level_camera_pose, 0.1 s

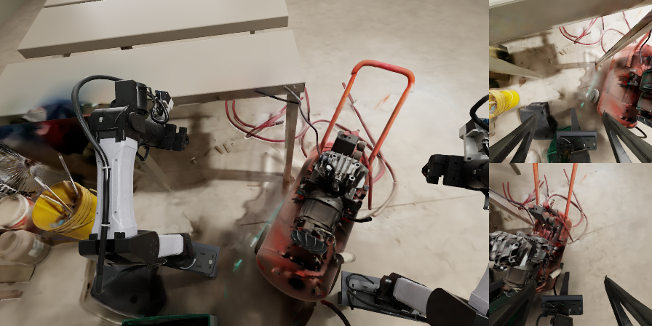R 426 569 272, 10 88 47, 98 0 -20, 92. L -268 576 419, 10 88 46, 98 -1 -20, 92. Camera 1343, -8 87 49, 100 9 0
R607642318510588547598500480092 L433644355510588546598499480092

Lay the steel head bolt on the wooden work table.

R605643319510588547598500478087 L434644354511587547598499479092
